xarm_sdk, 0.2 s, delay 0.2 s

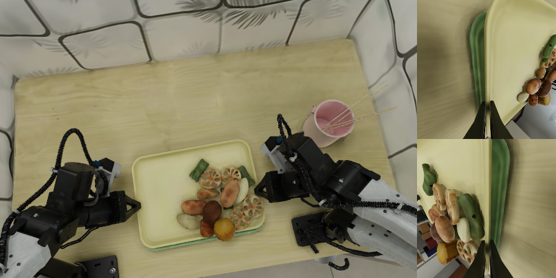R 115 -153 45, 6 58 -81, 0 -81 -58, 7. L 136 152 43, 3 -59 -80, -3 -81 59, 6. Camera 55 -13 792, 27 -5 -96, -19 -98 0
right.set_servo_cartesian([114.9, -152.6, 45.1, -144.4, -2.8, -1.7])
right.set_gripper_position(62)
left.set_servo_cartesian([136.2, 152.2, 43.2, 143.7, -2.5, -0.5])
left.set_gripper_position(58)

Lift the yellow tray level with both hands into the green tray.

right.set_servo_cartesian([106.1, -153.9, 35.8, -144.8, -1.2, -2.2])
right.set_gripper_position(0)
left.set_servo_cartesian([129.4, 151.0, 36.4, 143.4, -1.3, -0.5])
left.set_gripper_position(0)
